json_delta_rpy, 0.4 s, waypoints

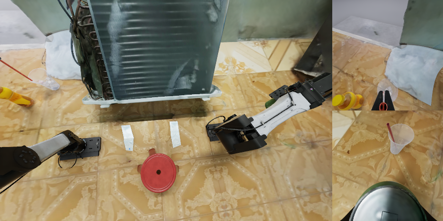R 77 -605 206, 20 -63 -75, -92 -39 7, 66. L 322 555 327, 79 36 -50, 40 -92 -4, 5. Camera -82 7 696, 32 -11 -94, -12 -99 7

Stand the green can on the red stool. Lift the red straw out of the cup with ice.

{"right": {"position": {"x": 39.3, "y": 83.6, "z": 40.5}, "rotation": {"roll": 6.7, "pitch": 7.0, "yaw": 25.6}, "grip": 0.27}, "left": {"position": {"x": -24.8, "y": -87.0, "z": 51.9}, "rotation": {"roll": 27.1, "pitch": -7.1, "yaw": -18.2}, "grip": 0.00}}
